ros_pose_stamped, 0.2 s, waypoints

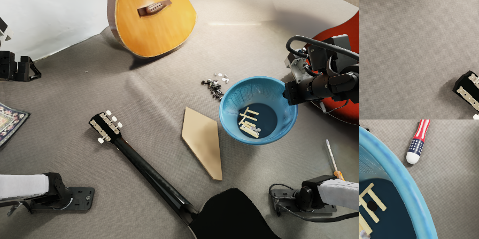R 291 -331 213, 50 5 -86, 23 -97 8, 7. L 277 446 313, 47 1 -88, -1 -100 -2, 92. Camera -84 5 707, 49 1 -87, 1 -100 0
right_pose: {position: {x: 0.2914, y: -0.3314, z: 0.2134}, orientation: {x: 0.958, y: 0.123, z: 0.261, w: 0.010}}
right_gripper: {position: 0.0072}
left_pose: {position: {x: 0.2766, y: 0.4465, z: 0.3125}, orientation: {x: -0.969, y: 0.006, z: -0.245, w: 0.008}}
left_gripper: {position: 0.0918}

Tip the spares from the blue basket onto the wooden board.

right_pose: {position: {x: 0.3174, y: -0.2935, z: 0.2448}, orientation: {x: 0.929, y: 0.218, z: 0.297, w: 0.024}}
right_gripper: {position: 0.0000}
left_pose: {position: {x: 0.2767, y: 0.4464, z: 0.3127}, orientation: {x: -0.969, y: 0.007, z: -0.245, w: 0.008}}
